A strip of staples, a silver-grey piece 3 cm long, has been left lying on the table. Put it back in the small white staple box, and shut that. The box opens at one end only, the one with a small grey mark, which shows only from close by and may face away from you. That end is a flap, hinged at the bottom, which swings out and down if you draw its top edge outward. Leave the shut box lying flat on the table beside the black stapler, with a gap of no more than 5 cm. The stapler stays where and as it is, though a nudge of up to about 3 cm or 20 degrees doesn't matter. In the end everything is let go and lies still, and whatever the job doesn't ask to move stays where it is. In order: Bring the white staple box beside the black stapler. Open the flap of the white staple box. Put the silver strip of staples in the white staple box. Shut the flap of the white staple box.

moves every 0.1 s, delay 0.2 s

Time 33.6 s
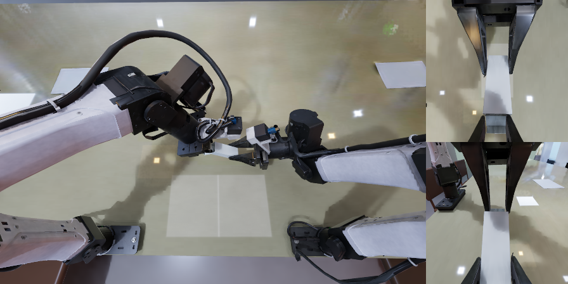C566 R507616297402519500500503600031 L495608297544590499500499400021

L473480499500502478500
L476485499501503475479
L479494497502504473479
L483504495501505472495
L487508493500505471500
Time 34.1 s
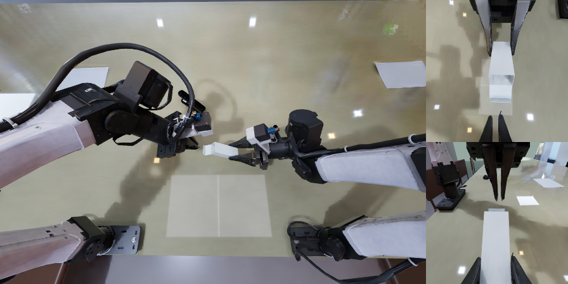C566 R507616297402519499500504600031 L485608298564577500503497400003

L492509492500505471500
L494508491500505471500
L499505491499505471500
L502507491496505472500
L508505489493504481500
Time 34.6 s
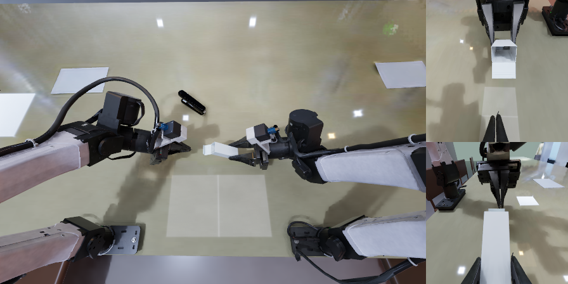C566 R507616297402519500500503600031 L480616299587550502501502400000

L510503488490503490500
L513499492492501495500
L515499495494501497500
L512501496494500499500
L509502498495499500500
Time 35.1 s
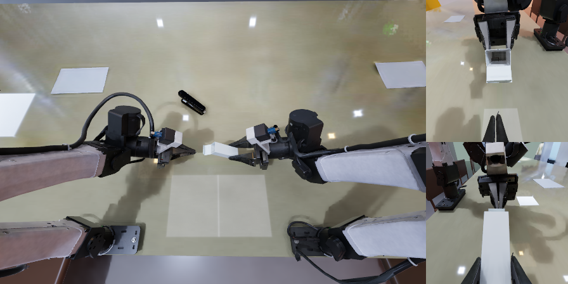C566 R507616297402519500500503600031 L484618298595531499498503400000

L508501500497499501500
L508501500498498501500
L506500502
L505499502
L506500502
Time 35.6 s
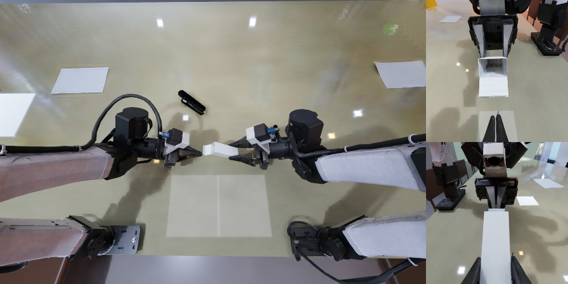C566 R507616297402519500500503600031 L488618297595530497497500400000

L505500502
L502500502
L501499503
L501499503
L501499503
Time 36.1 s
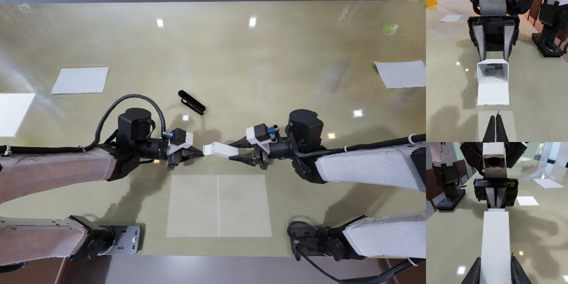C566 R507616297402519500500503600031 L490619296595531498498498400000

L500499503
L500499502
L500499502
L500498502
L500498501
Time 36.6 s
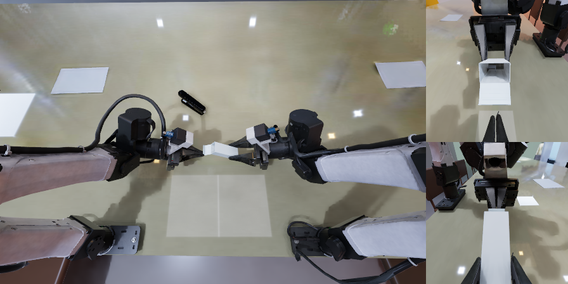C566 R507616297402519500500503600031 L490619297595531498499498400000

L501498501
L500498501
L500498501
hold
L501498501
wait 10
L503495501
L505491500
L505489500500500501500
L505488500500500502500
L503486501501500505500
L502484502501500509500
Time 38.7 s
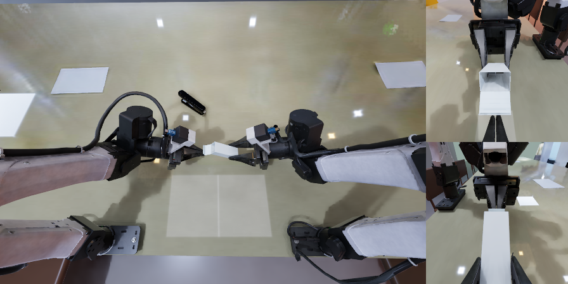C566 R507616297402519500500503600031 L491617297595532498498497400000

L502481503505500512500
L503478505509501513500
L503477506511502515500
L502481507510501518500
L503486507510501519500
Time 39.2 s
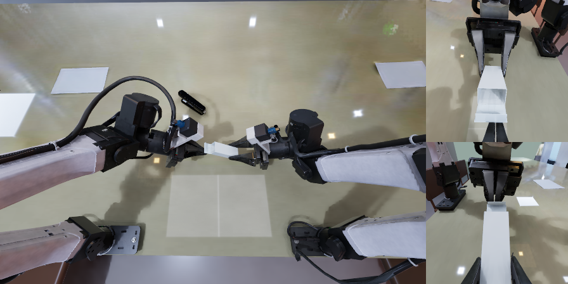C566 R507616297402518499500503600031 L492611295588547495499490401000

L503489508510501520500
L501495508508501514500
L499501509507500508500
L497509506503500505500
L497509502501501504500
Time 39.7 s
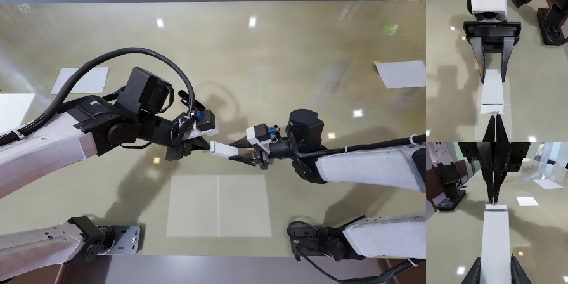C566 R507616297402518499500503600031 L494604296575566497499496400000

L498508500
L499506500
L500504500
L500502500
hold
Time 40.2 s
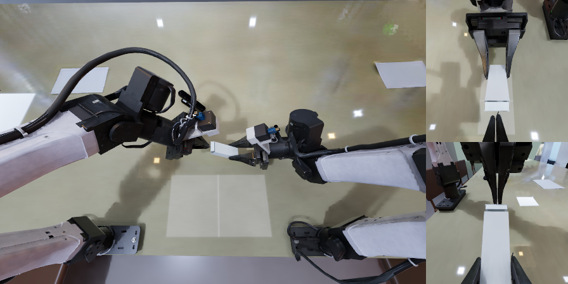C566 R507616297402518499500503600031 L493606297573568498500498400000

L502502500
L504503499
L505505499
L506505500
L505506500
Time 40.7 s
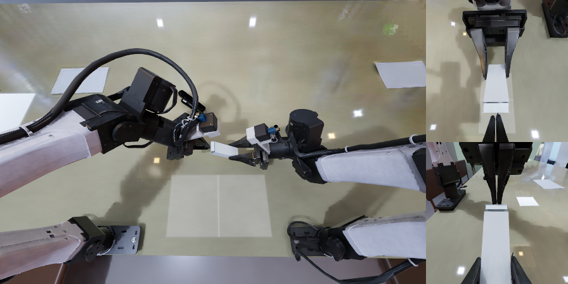C566 R507616297402518499500503600031 L494606297573569498498499400000

L505507499
L503506499
L503506499498498500500
L503505498497499499500
L502505497497499499500
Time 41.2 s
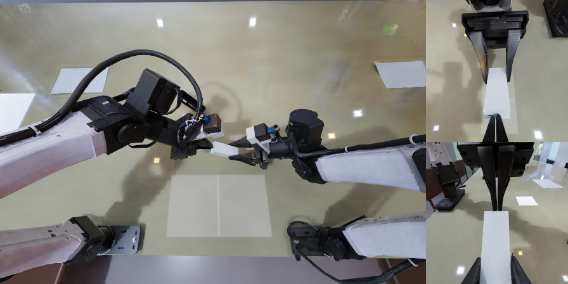C566 R507616297402519500501503600031 L496607298572569499498501400000

R500500498 L502505495497499500500
R500500498 L502505495496499500500
R500500498 L502506496496499500500
R499500498 L501505495497500500500
R499500497 L501505495
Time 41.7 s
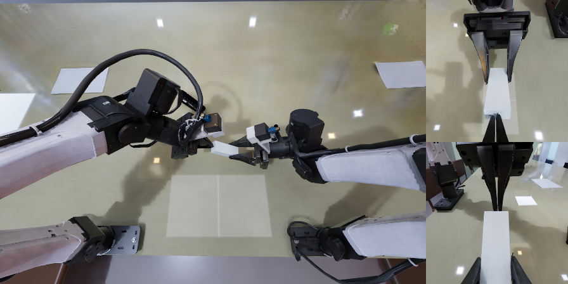C566 R507616297402519501501503600031 L496607298573569500499501400000

R499500497 L501505495
R499500497 L493498495
R499500497 L485491495
R493500503500502498490 L469480496498497501500
R488501510500505495490 L458465502502494501500
R476502526500512489490 L450458509506486502540
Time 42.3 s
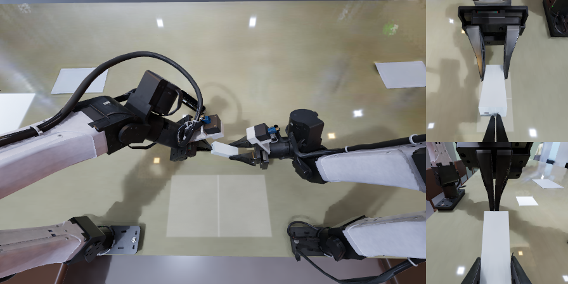C566 R507616297402519499500503600031 L494609296570571496499495400000

R468500541501519485490 L449459512508481505540
R459498554502525481490 L447467512506476508530
R457499562501530479490 L446473514504473511507
R456501567500533478490 L451477514503474511500
R458506569498535477490 L456480513502476510500
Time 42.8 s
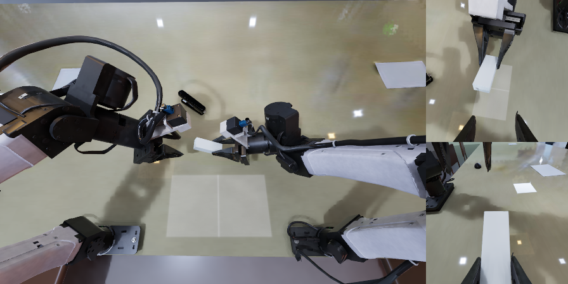C566 R493617302406535506508506599031 L475598295564576508519494402043

R460507569496536477490 L464483512502480507500
R460504569496536478490 L469485510503484506500
R466508567496534481490 L479487508503489504500
R472514564497532483490 L485489506503492502500
R491526551499524488490 L489490505503494501500
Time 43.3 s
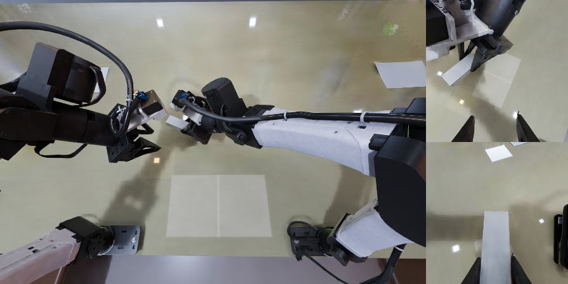C566 R471620321428564527539506592031 L462594297552583519541495409045

R504532539501518493490 L490490504503495501500
R512530527502512496490 L491490504503496501500
R510522522503508498490 L491490504504496501500
R511512517502507498490 L493492503503497500500
R513509514501507497490 L496495501
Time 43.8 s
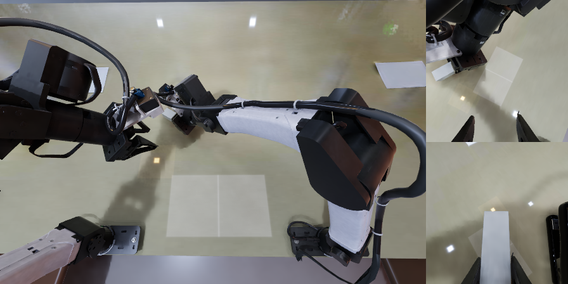C566 R464631333441572536556504583031 L460593298550584522545497411045

R513508514501506497490 L498498501
R513508514501506497490
R513508514501506497490
R513508513501506497490
R511506511501506498490
